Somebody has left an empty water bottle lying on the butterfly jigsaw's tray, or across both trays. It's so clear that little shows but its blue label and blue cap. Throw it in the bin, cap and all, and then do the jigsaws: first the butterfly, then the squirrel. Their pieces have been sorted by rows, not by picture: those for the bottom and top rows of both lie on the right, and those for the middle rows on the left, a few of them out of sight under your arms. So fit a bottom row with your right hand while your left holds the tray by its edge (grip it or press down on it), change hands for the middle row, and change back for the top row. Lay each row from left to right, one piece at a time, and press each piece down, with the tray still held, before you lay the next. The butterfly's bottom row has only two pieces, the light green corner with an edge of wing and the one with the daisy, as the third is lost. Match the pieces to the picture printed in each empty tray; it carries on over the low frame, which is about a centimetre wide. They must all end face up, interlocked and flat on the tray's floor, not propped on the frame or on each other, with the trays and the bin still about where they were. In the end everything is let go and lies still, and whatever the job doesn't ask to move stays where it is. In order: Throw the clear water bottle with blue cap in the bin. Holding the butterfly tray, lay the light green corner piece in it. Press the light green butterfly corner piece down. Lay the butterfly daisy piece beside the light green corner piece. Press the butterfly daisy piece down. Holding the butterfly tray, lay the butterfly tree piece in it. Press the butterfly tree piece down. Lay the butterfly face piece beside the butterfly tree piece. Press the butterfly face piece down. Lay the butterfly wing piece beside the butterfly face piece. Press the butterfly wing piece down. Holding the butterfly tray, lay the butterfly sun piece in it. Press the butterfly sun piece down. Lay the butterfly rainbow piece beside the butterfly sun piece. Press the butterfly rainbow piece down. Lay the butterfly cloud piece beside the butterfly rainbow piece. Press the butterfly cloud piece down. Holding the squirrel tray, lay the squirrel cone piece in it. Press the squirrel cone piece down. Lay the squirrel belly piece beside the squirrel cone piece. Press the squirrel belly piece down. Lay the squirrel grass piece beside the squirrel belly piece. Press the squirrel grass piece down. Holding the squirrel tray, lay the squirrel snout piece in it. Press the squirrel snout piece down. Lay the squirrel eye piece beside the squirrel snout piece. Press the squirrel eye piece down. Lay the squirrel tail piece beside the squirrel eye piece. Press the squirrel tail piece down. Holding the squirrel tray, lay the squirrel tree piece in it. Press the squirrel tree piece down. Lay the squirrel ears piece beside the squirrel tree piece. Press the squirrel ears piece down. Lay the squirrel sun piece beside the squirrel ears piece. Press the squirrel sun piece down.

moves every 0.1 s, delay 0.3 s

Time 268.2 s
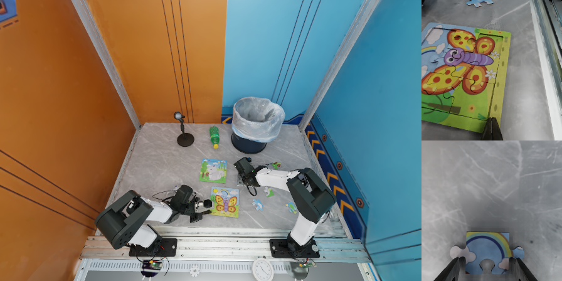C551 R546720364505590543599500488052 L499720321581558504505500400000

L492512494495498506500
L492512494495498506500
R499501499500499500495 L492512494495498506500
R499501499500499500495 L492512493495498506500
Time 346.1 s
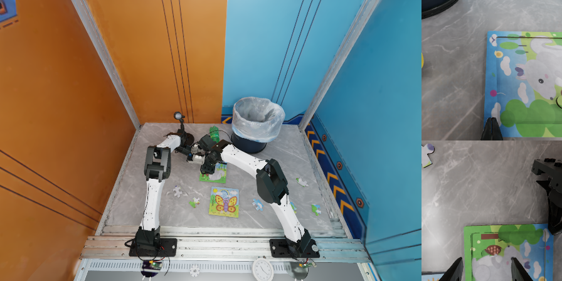C551 R492703370463592513520495598053 L490720399581558489487498401000

R531495503501518502500 L495514496498500505500
R534493505502519503500 L496514495498500505500
R536494507503521504500 L496514495498500505500
R533498505502519503500 L495514495498500505500
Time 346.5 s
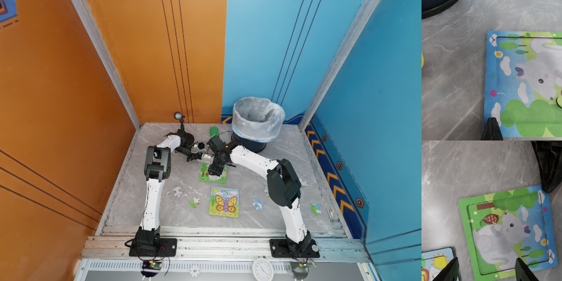C551 R504702369468593517537496593053 L490720399581558489487498401000

R535499506502520502500 L495514496498500505500
R536499507503521503500 L495514496498500505500
R533501504502518502500 L496514495498500505500
R536500504502520502500 L496514496498500505500
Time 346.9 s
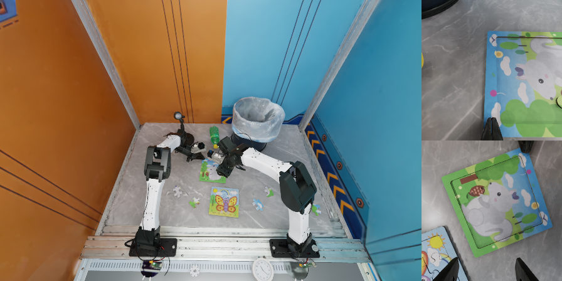C551 R515700369470592524553495584053 L490720399581558489487498401000

R536499505503521503500 L495514495498500505500
R533501504502518502500 L495514496498500505500
R536501504502519502500 L495514496498500505500
R538501505503521502500 L496514495498500505500
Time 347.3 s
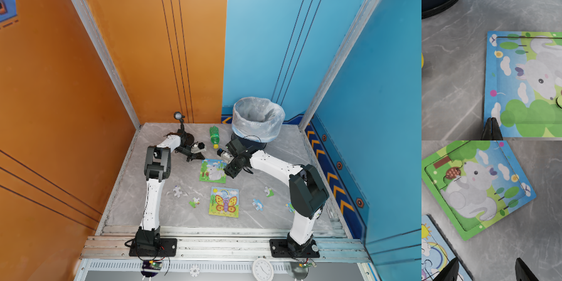C551 R526701368475592529568496573053 L490720399581558489487498401000

R535503502502518502500 L496514495498500505500
R537503502502519502500 L495514495498500505500
R539503503503520502500 L495514496498500505500
R535504502502518501500 L495514496498500505500
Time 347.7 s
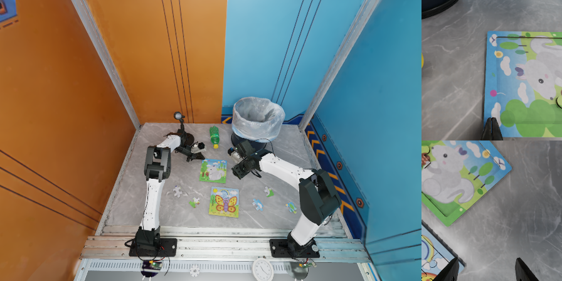C551 R538701367480592533581496559053 L490720399581558489487498401000

R537504502502519501500 L495514495498500505500
R539504503503521501500 L495514495498500505500
R536506501502518501500 L496514495498500505500
R539506501502520501500 L496514495498500505500
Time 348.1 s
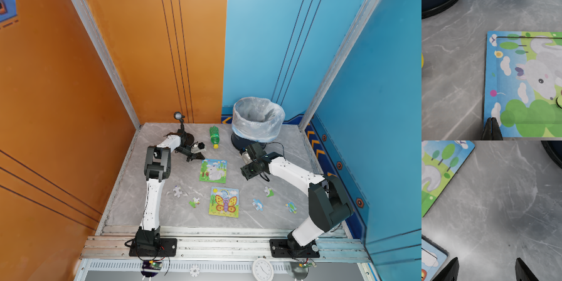C551 R549701366486592537590497544053 L490720399581558489487498401000

R540505502503520501500 L495514495498500505500
R535506501502518501500 L495514496498500505500
R538506501502519501500 L495514496498500505500
R540506500502520501500 L496514495498500505500
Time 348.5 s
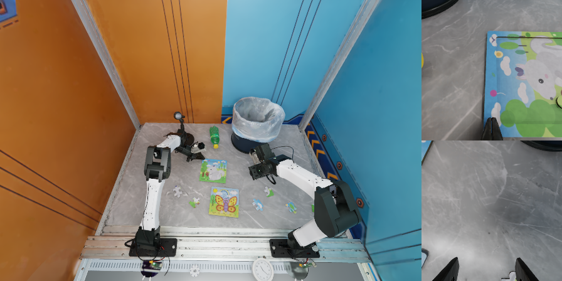C551 R561702365492592539597497526053 L490720399581558489487498401000

R536507500502518500500 L495514496498500505500
R538507499502519500500 L495514496498500505500
R540507500503519500500 L495514496498500505500
R537507499502517500500 L496514495498500505500
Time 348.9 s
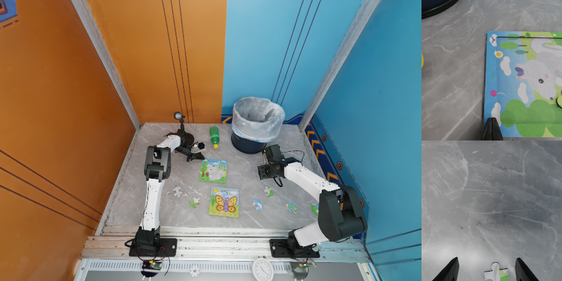C551 R573703364500592540600498506053 L490720399581558489487498401000

R539507499503518500500 L496514496498500505500
R540508500503519500500 L495514496498500505500
R537508499502518500500 L495514496498500505500
R539508499502519499500 L495514496498500505500
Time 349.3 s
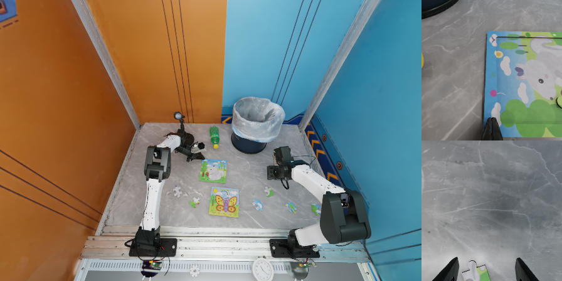C551 R583704364506591540599498489053 L490720399581558489487498401000

R540509499502519499500 L496514495498500505500
R537510498502517499500 L496514496498500505500
R539511497502518499500 L496514495498500505500
R541513497501519499500 L495514496498500505500
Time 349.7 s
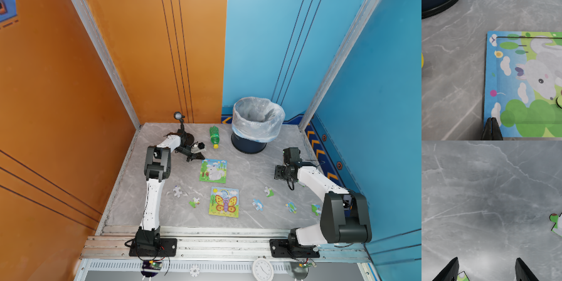C551 R595705363513591539595499470053 L490720399581558489487498401000

R537513497501517499500 L495514496498500505500
R539516497500518499500 L495514496498500505500
R538518497500518500500 L495514496498500505500
R537518496500518500500 L495514496498500505500
